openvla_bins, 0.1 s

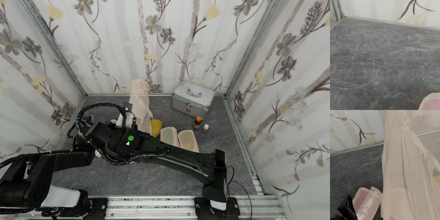R -166 47 571, -15 -42 89, 95 18 24, 4. L -394 88 803, -18 -50 84, 98 -17 10, 94. Camera 797, 0 -63 -78

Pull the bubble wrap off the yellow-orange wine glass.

128 127 127 128 128 128 0 128 128 128 128 128 128 255
